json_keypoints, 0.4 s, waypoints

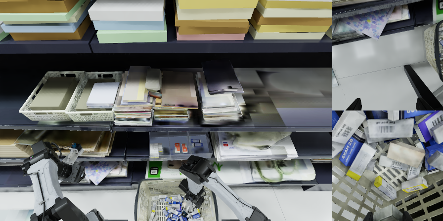R 188 -135 -325, 6 -8 -99, 64 77 -3, 34. L 192 430 125, 21 -5 -98, -18 -98 1, 62. Camera -83 35 882, 65 0 -76, 0 -100 0
{"right": {"points": [181.1, -125.0, -206.0, 171.1, -155.5, -324.7, 205.4, -114.4, -326.1]}, "left": {"points": [167.1, 435.6, 242.3, 184.2, 389.1, 125.5, 199.3, 470.1, 124.6]}}

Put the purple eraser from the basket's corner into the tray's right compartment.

{"right": {"points": [184.1, -139.2, -77.1, 174.1, -154.5, -196.9, 205.5, -140.0, -196.4]}, "left": {"points": [166.9, 435.3, 242.3, 184.1, 389.6, 125.4, 199.0, 469.6, 124.6]}}
